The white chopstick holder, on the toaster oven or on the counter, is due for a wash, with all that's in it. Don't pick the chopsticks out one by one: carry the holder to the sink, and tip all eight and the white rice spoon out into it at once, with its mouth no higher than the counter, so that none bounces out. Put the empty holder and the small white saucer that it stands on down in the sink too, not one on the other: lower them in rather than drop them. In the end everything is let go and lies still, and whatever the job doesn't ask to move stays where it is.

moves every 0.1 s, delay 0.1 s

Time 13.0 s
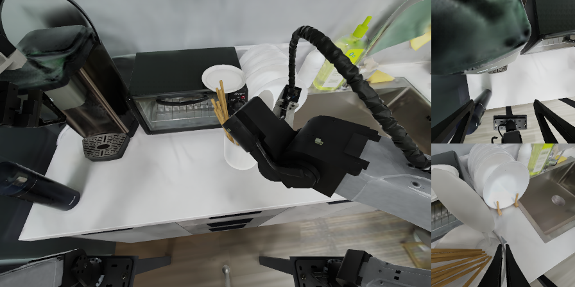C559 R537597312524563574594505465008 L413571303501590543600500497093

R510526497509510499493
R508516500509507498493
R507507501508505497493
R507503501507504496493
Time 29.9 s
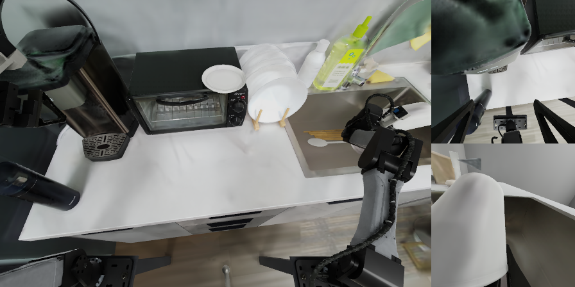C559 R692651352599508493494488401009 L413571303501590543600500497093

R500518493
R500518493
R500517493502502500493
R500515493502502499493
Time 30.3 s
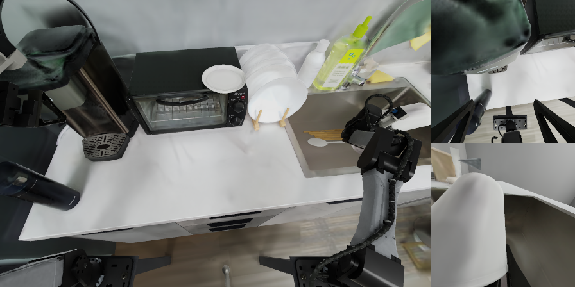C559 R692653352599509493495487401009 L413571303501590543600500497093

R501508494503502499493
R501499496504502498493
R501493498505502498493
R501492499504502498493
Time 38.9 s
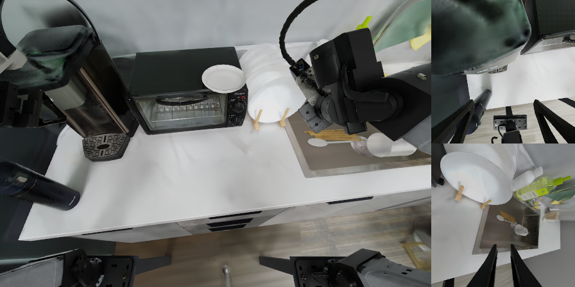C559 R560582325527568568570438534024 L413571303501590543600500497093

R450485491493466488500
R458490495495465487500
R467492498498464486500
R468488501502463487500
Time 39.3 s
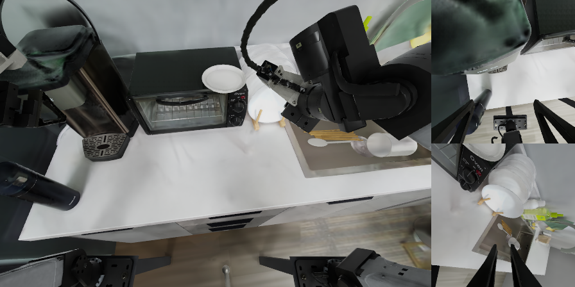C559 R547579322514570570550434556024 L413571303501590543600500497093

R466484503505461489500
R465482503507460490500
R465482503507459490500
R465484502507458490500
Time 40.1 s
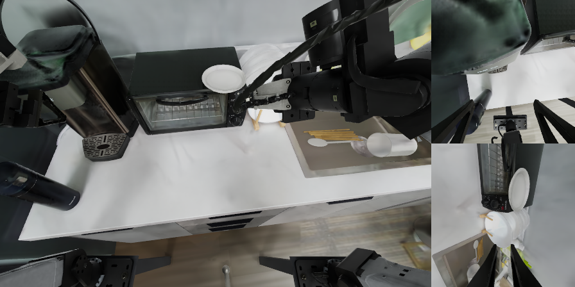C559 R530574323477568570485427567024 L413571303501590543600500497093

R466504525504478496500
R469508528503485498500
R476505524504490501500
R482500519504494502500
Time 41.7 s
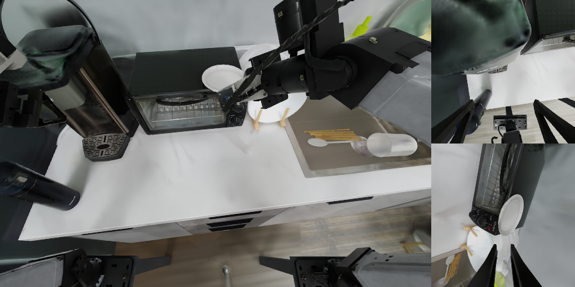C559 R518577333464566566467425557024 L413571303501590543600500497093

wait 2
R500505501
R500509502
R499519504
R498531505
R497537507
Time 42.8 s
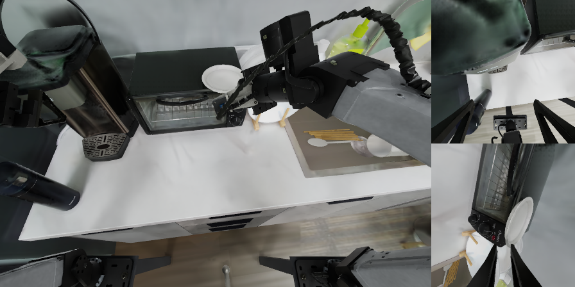C559 R516587338464566565467425557024 L413571303501590543600500497093

R492509516
R493502513
R495500509
R498502504500500500490
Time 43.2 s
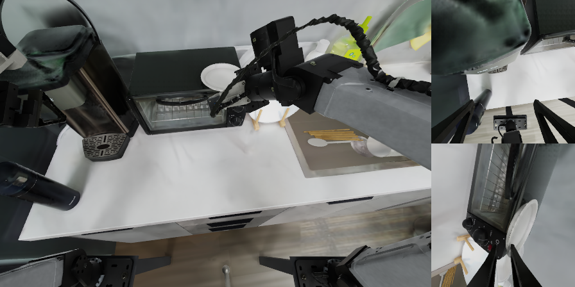C559 R513590343464566565467425557024 L413571303501590543600500497093

R499502502499500500490
R499503501500500500489
R500507499499500500494
R501508499499500500490
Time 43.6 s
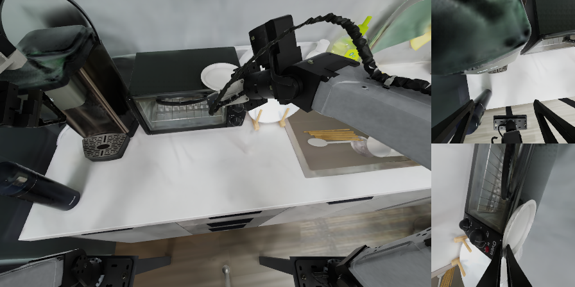C559 R512590344463565566467424556009 L413571303501590543600500497093

R502510498498500499493
R501510497498500499495
R501510497498500499495
R502505496498500499495
R503499496
R504486493
R505473491
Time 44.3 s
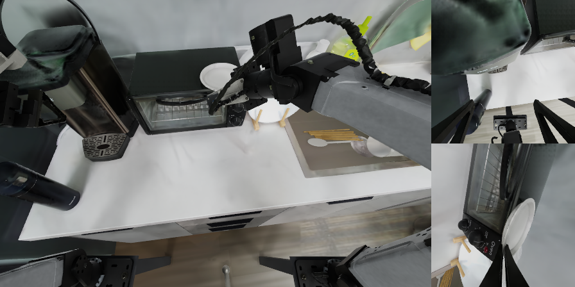C559 R512589344463565566467424556006 L413571303501590543600500497093

R505469491
R505473491
R505487490
R505495491497500499495
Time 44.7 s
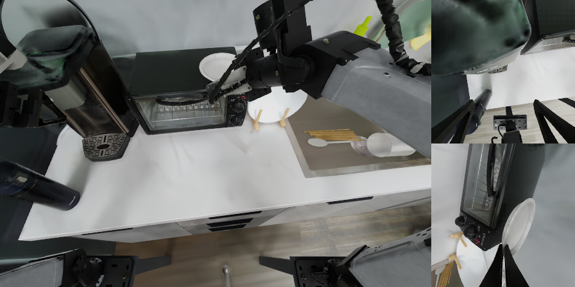C559 R512581343463565567468424556006 L413571303501590543600500497093

R504495492
R503494494
R503492495
R503491496
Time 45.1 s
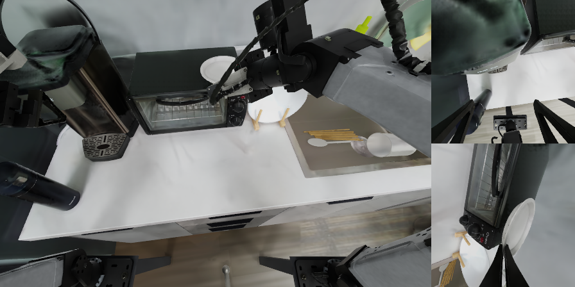C559 R513582342464567565466426558006 L413571303501590543600500497093

R502491496
R502491497
R502493497
R501493498
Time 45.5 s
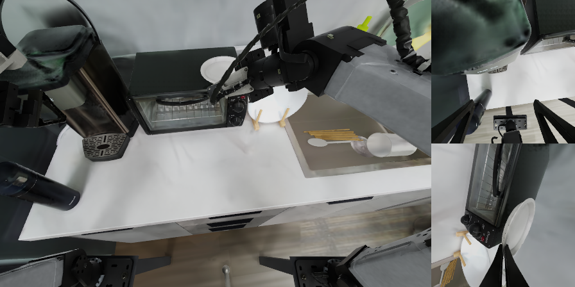C559 R513582342464567564466426558006 L413571303501590543600500497093

R501495499
hold
hold
hold
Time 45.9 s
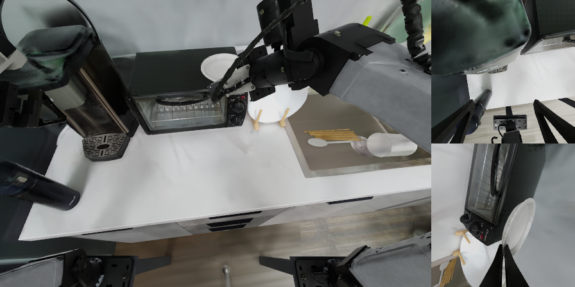C559 R514580341463566565467425557006 L413571303501590543600500497093

hold
R504501495500503500495
R509501489500506500495
R522502473499514500495
R534505461499521499495
R545505447499529498495
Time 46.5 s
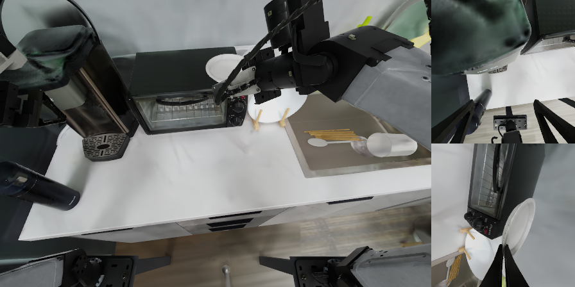C559 R518579336467566568472425560006 L413571303501590543600500497093

R552506440498534498495
R560510440498539498495
R566515444497542497495
R572526459496544496495
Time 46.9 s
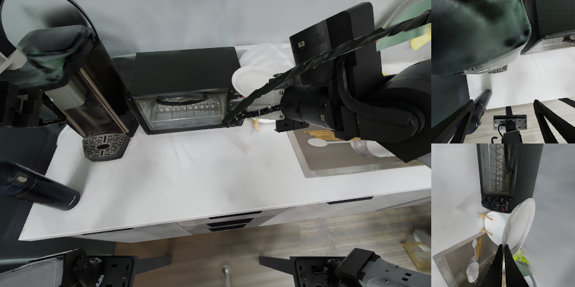C559 R532576317486565575491424565006 L413571303501590543600500497093

R576534471495545496495
R582544490495545495495
R585548502496544496495
R586548510498543496495
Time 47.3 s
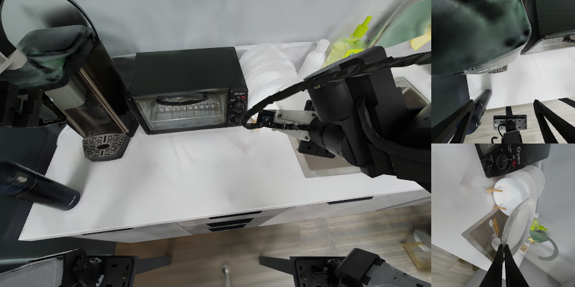C559 R557586310521569569523428565006 L413571303501590543600500497093

R581546514499541497495
R576544518500539497495
R575546521500538497495
R575547520500537497495
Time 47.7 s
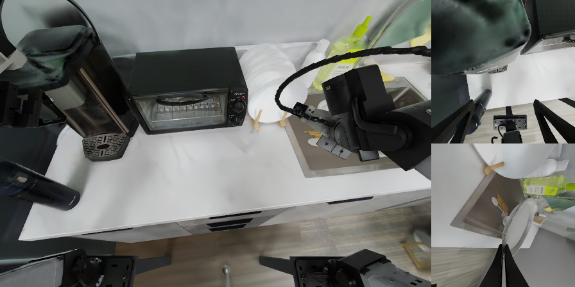C559 R581597315546571554546430554006 L413571303501590543600500497093

R575546519501537497495
R573547519501536497495
R570547521501535497495
R563548527502532496495
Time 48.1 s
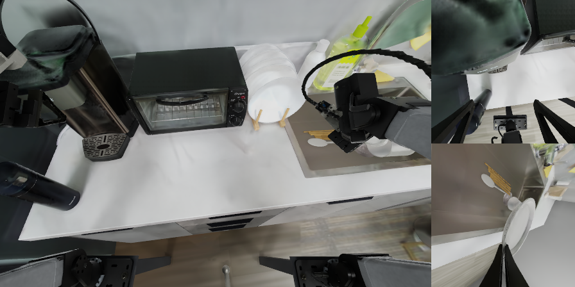C559 R605613320562573529564432535006 L413571303501590543600500497093

R557550531503529495495
R549558533502526495495
R545564533501523496495
R540568530500521496495
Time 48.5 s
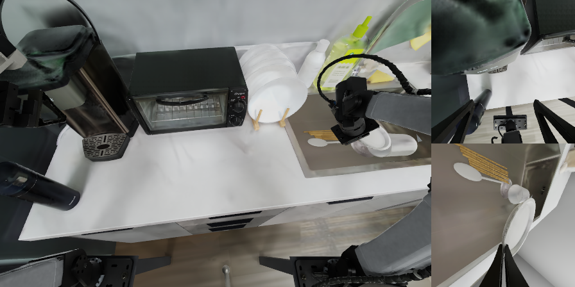C559 R623631332568573510572432514006 L413571303501590543600500497093

R538569525499519496495
R531571514498515495495
R526572505497512495495
R520574492496508495495
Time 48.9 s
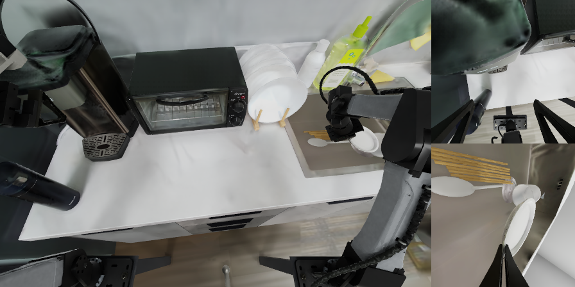C559 R634652343568573500573432499006 L413571303501590543600500497093

R517576488497505496495
R514570487497503495495
R512566487497501495495
R508554488496500496495
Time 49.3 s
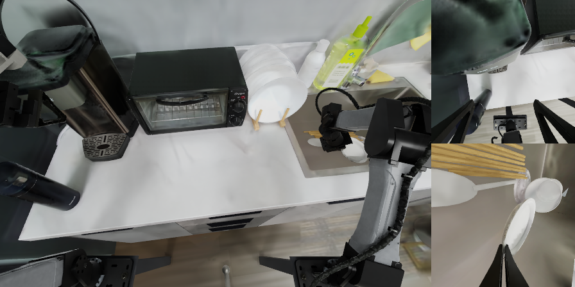C559 R639673342568573496573432495006 L413571303501590543600500497093

R506543489496500496495
R504531490496500496495
R504525492496499496495
R502523490495499496495
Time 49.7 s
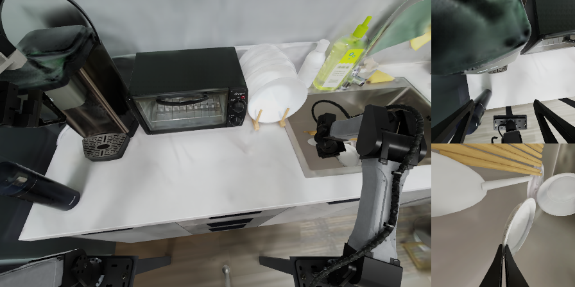C559 R640683341569573497572431494006 L413571303501590543600500497093

R502523488494499497495
R501522486493500497495
R501521485492500497495
R501518485492500497495
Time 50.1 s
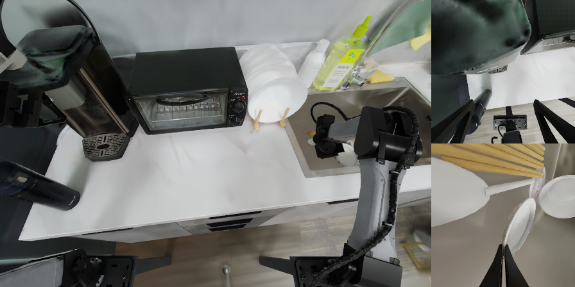C559 R641685343569572498572431493006 L413571303501590543600500497093

R500517485492500497495
R500516484492500497495
R500516484492500497495
R500516483492500497495
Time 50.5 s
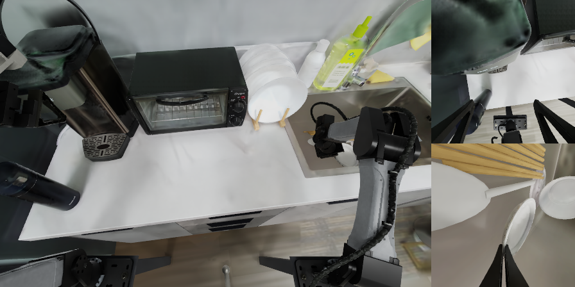C559 R641686343569572499572431493006 L413571303501590543600500497093

R500516483492500497495
R500514484492500498495
R499509489495500499495
R498507493497499501495
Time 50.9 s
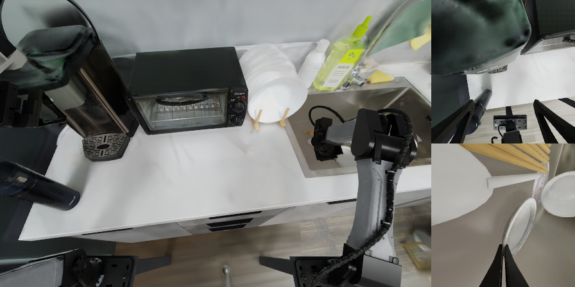C559 R642688340572569495569428496006 L413571303501590543600500497093

R497505495
R497505496
R497505496
R497504496
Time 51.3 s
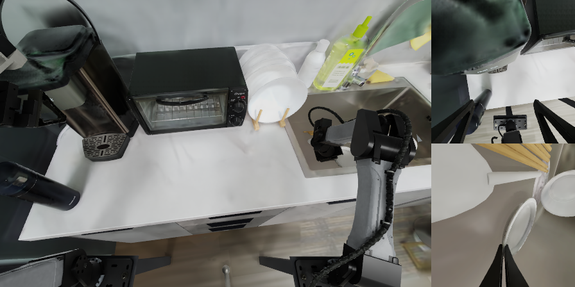C559 R642689340572569495569428496006 L413571303501590543600500497093

R497504496
R497504497
R497503498
R497503498
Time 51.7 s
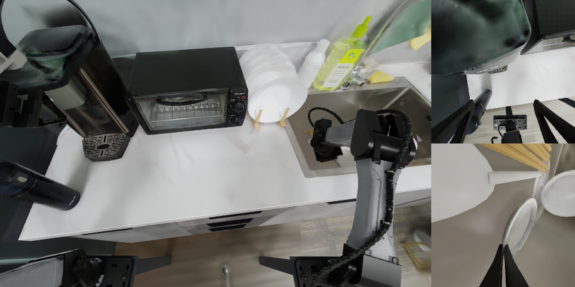C559 R642689340572569495569428496006 L413571303501590543600500497093

R497502498
R498502498
R498502498
R498502498
R498502498
R498502498
R498502498
R498501498499500501514
R498500498499500501507
R498498498499500501508
R499496499
R496495500
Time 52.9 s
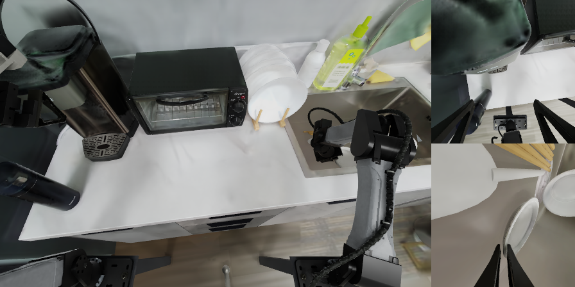C559 R641689339572570495570428497014 L413571303501590543600500497093

R493495500
R489486499501501500507
R487477498504502500507
R487457496509503501517
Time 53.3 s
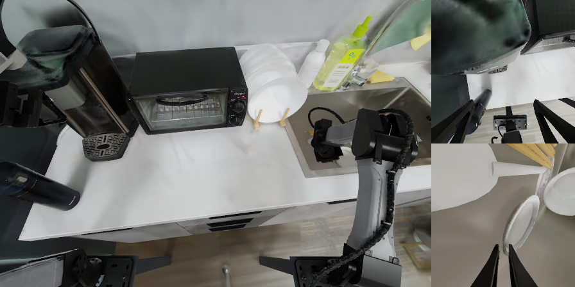C559 R639688336570571493572430499021 L413571303501590543600500497093

R493437500515504500513
R505412504525506500525
R517393512534508498518
R525385514542510498529
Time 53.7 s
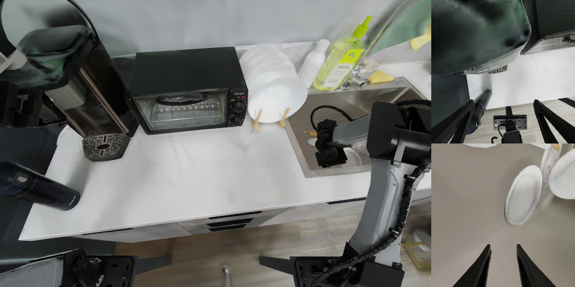C559 R633677327562578493578438497048 L413571303501590543600500497093

R530385512546512498521
R528397509545512498526
R524407509543511499516
R520426513535509497513
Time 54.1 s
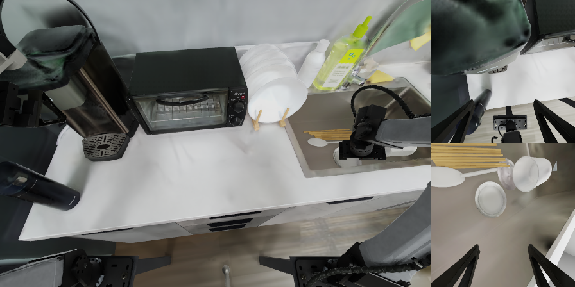C559 R639649323557581513580449468084 L413571303501590543600500497093

R517439515529507496506
R515455518522506494500
R513464517517505493500
R514466517514505492500
